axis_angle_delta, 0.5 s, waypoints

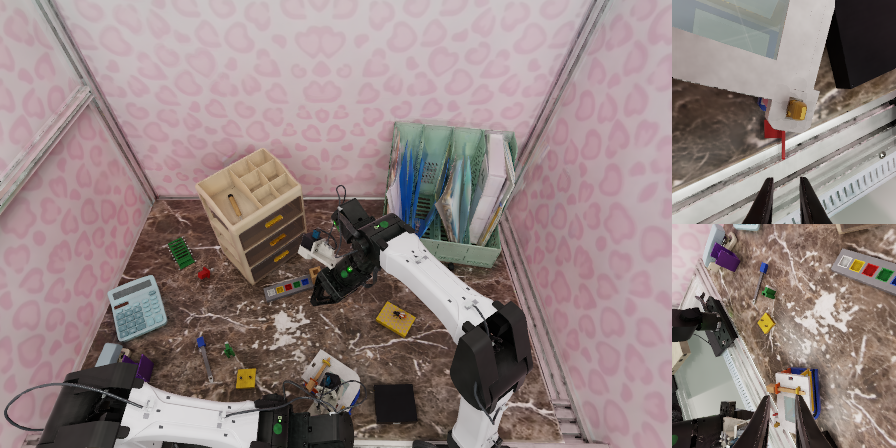R 267 -10 215, -15 61 -78, 67 -52 -53, 22. L 34 -38 59, 14 -37 -92, -32 -90 31, 21. Camera -103 -57 912, 63 2 -77, 1 -100 -1

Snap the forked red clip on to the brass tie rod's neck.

right position: 0.0 0.0 0.0; gripper: 2.2
left position: 0.4 -0.7 -2.5; rotation: 0.89 0.16 -0.42 0.5; gripper: 2.2
